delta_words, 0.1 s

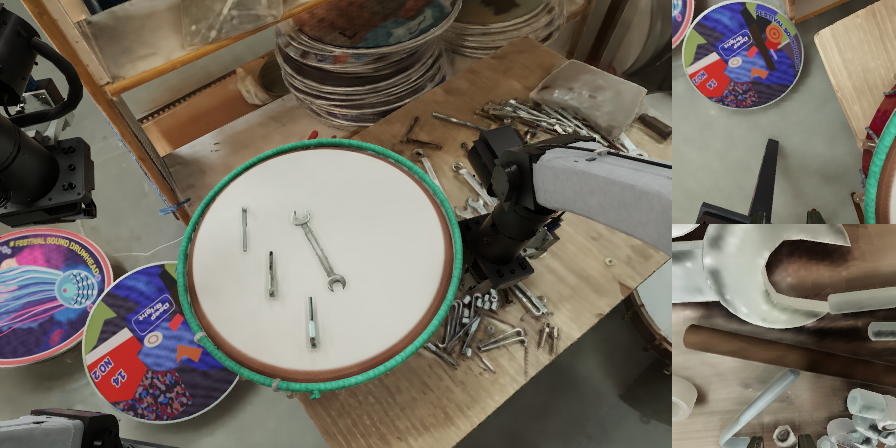R 139 637 305, -27 96 -8, 40 4 -92, 17. L -316 404 294, -5 97 23, 98 1 18, 20. Camera 655, -7 84 54, 100 8 0

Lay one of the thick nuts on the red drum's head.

R left 1 down 3 near 1 tipaway 0 open 1 L right 0 tipaway 0 close 1
